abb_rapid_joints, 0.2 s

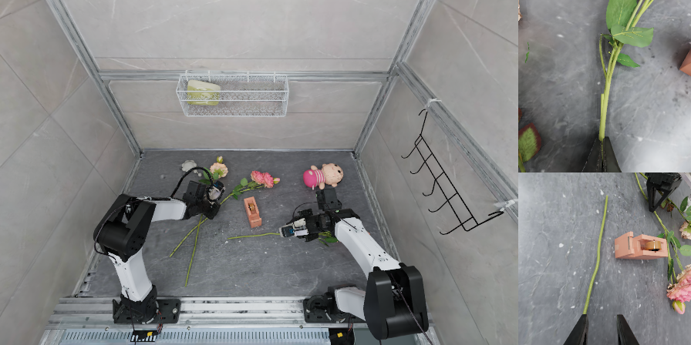R joints 8 71 43 -38 -37 -98, 244 -172 119, 24 64 -73, 85 23 48, 27. L joints -20 109 53 1 11 14, 396 125 15, 48 -39 -79, -62 -79 2, 4. Camera -138 -49 895, 64 -1 -77, 0 -100 1
T_ROB_R: MoveAbsJ [8.2,70.6,42.5,-38.3,-36.5,-98.3], vmax, fine, tool0;
T_ROB_R: g_MoveTo 27.4;
T_ROB_L: MoveAbsJ [-19.8,108.6,52.7,1.5,11.4,14.3], vmax, fine, tool0;
T_ROB_L: g_MoveTo 3.6;

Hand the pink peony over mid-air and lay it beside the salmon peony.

T_ROB_R: g_MoveTo 27.9;
T_ROB_L: MoveAbsJ [-19.8,108.6,53.0,2.6,11.1,14.6], vmax, fine, tool0;
T_ROB_L: g_MoveTo 0.5;
